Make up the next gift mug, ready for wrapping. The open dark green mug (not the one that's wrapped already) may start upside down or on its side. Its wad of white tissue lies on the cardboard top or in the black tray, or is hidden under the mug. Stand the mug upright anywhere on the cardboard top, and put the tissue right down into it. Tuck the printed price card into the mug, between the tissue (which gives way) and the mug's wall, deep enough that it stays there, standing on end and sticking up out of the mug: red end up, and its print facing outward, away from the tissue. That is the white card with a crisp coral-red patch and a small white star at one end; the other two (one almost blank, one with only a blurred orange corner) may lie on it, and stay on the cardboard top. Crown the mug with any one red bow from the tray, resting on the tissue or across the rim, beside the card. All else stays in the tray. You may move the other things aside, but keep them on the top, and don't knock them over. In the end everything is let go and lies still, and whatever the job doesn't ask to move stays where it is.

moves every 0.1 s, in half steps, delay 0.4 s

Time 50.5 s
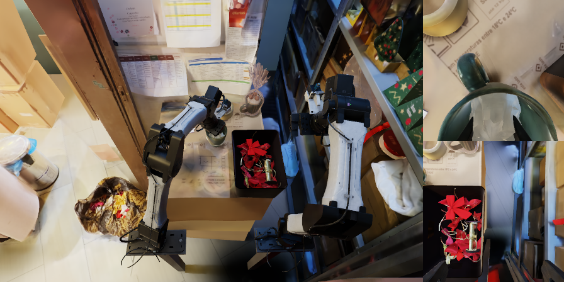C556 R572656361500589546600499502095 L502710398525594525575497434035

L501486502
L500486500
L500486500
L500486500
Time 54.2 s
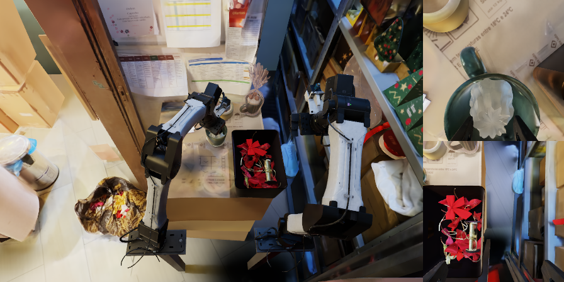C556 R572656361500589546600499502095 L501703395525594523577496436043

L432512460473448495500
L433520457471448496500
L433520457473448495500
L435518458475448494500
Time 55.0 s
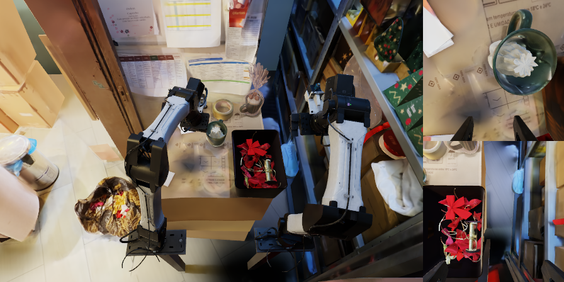C556 R572656361500589546600499502095 L484695386519596518596485479043

L443526454476450492500
L444528452474450492500
L445526451474450492500
L449526449474450492500
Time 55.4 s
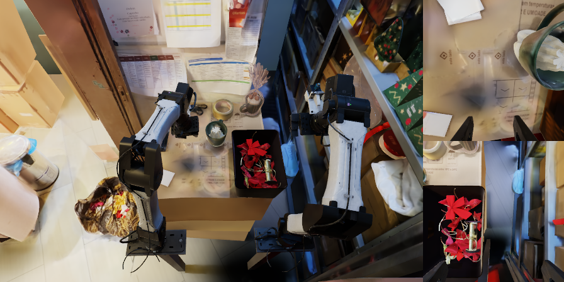C556 R572656361500589546600499502095 L475697381517598514598482506043

L449528449474450492500
L448528447474450492500
L446528448474450492500
L446528448474450492500
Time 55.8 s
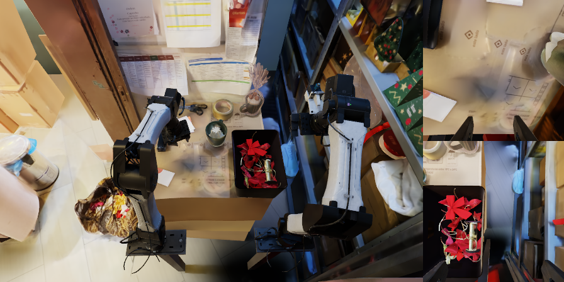C556 R572656361500589546600499502095 L466701376517598508593481532043

L448528447474450492500
L449530449474450492500
L449530449474450492500
L449532449474452492500
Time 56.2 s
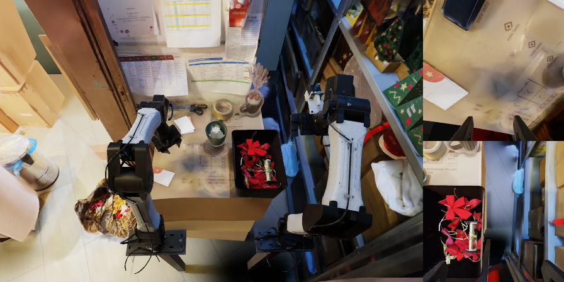C556 R572656361500589546600499502095 L457705371518598502581484556043

L449534449474452492500
L467528458481466493500
L476530463481472493500
L482530467484476494500
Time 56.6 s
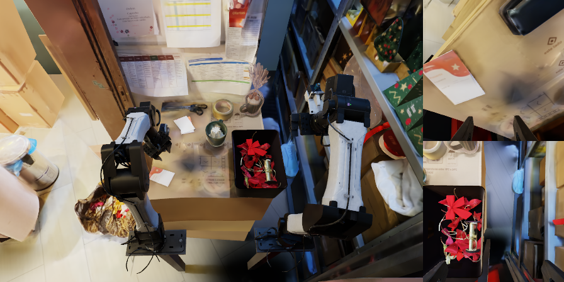C556 R572656361500589546600499502095 L448710366520598498564488576043

L480532467484476494500
L483530470486480494500
L491530473486486494500
L497532475486490494500
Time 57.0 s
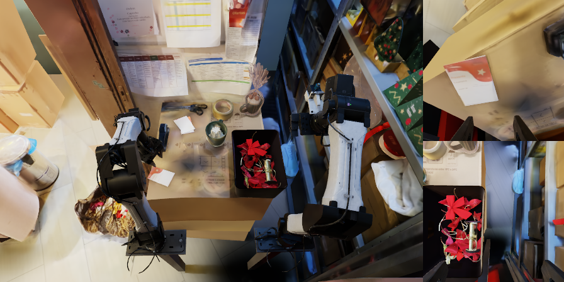C556 R572656361500589546600499502095 L441713362522597495549493587043

L499534474486492494500
L499538474486492494500
L499538474486492494500
L499538474486492494500
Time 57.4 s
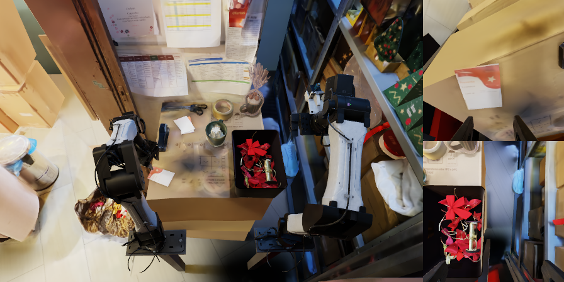C556 R572656361500589546600499502095 L438715360523597495542495591043

L499534474486492494500
L499528476486494494500
L502524477486496494500
L505522478488496493500
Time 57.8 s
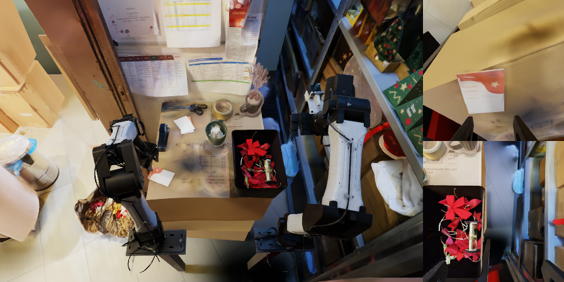C556 R572656361500589546600499502095 L437717359524597495539495592043

L505520478488496494500
L505520478488496494500
L503516479488498494500
L502510486492498497500
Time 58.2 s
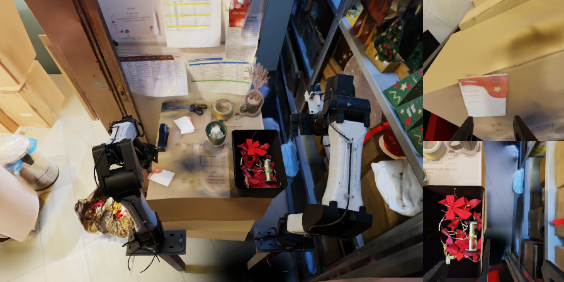C556 R572656361500589546600499502095 L437719359524597494538496592043

L502504490
L503500492
L502498495
L503498496
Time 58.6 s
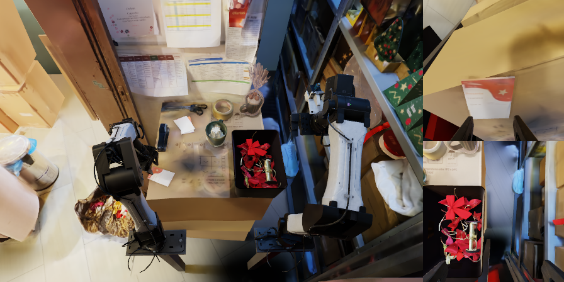C556 R572656361500589546600499502095 L437721357526596491537498593043

hold
hold
hold
hold
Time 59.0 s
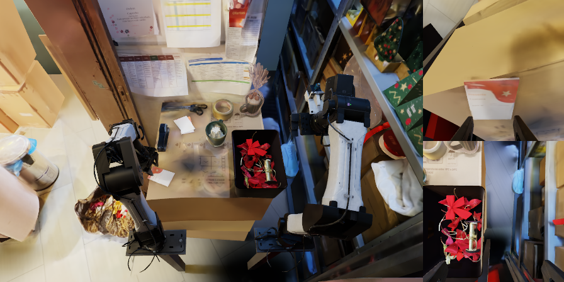C556 R572656361500589546600499502095 L437722357526596490536500593043

L501512497500500500539
L501524497500500500539
L501526497500500500521
L498528505
L496528511
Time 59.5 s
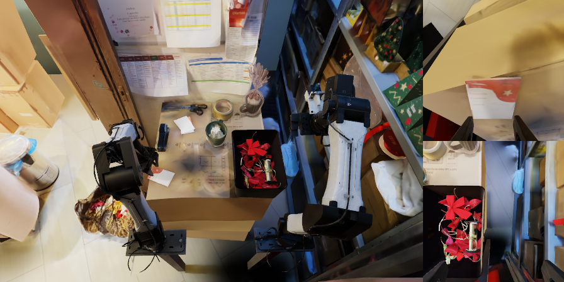C556 R572656361500589546600499502095 L437722356527596489536500593052

L496528511
L496524511
L496522511
L496522511
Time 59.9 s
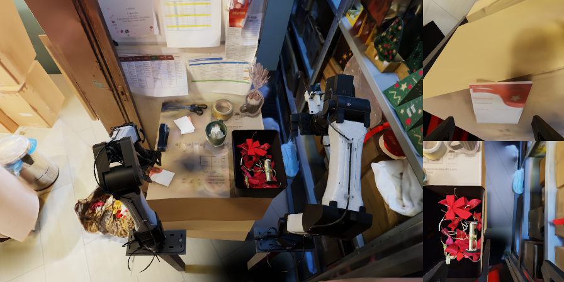C556 R572656361500589546600499502095 L438725354527595488536502593081

L498526510
L498520510
L498514510
L496510511
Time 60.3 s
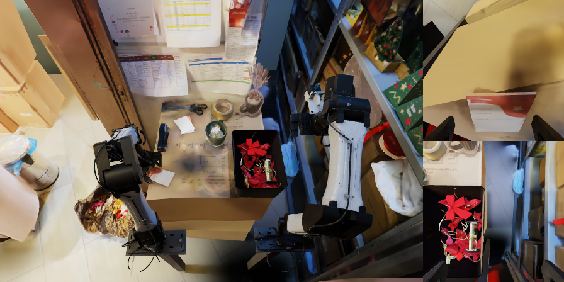C556 R572656361500589546600499502095 L438727354527595488536502593081

L498508510
L497508508
L497508508
L496508506
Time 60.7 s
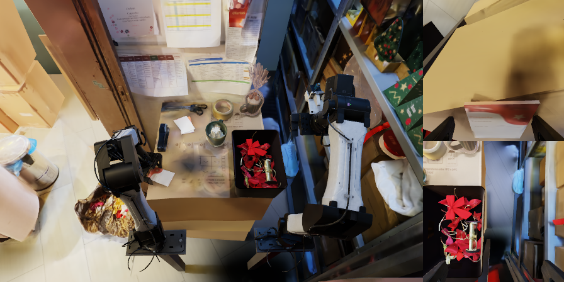C556 R572656361500589546600499502095 L438729354527595488536501593081

L497508504
L498508505
L498508505503500501470
L498508505503500501469
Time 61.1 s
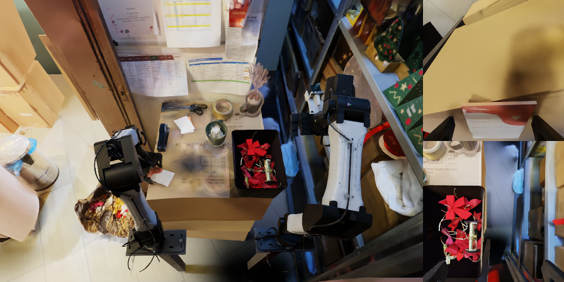C556 R572656361500589546600499502095 L438729355527596489536501593081

L495508504501500502482
L495508504501500502491
L495508504501500502491
L497508504501500502491
L495508504
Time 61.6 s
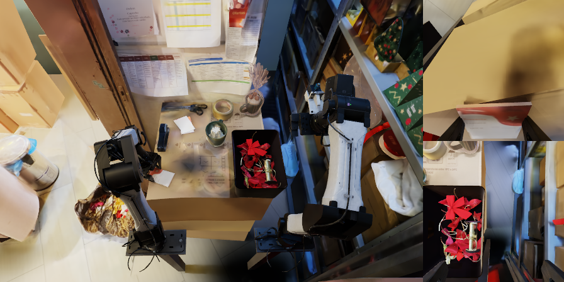C556 R572656361500589546600499502095 L438729355528595489535500594061

L495508504
L497508504
L497508504
L497508504
L497508504
L497508504
L497508504
L500488500
L500470496499502503490
L508446507511506508490
L514422520520510515490
L524404535535518521490
L531400541542522527490
L532414540542522528490
L532428540542522528490
